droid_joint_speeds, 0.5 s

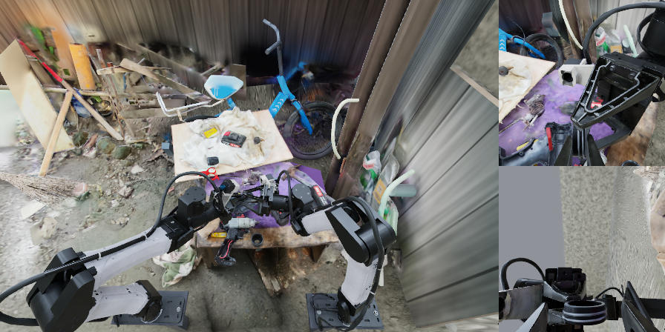R joints 28 107 41 72 -55 96, 303 12 198, 11 99 7, 0 7 -100, 62. L joints -38 72 37 18 13 8, 294 32 212, 60 -75 -29, -79 -61 -6, 11. Camera -120 -12 852, 66 2 -75, 2 -100 -1

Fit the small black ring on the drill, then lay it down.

[0.00, 0.00, 0.00, 0.00, 0.00, 0.01, 0.68, 0.00, 0.00, 0.00, 0.00, -0.01, 0.00, 0.93]
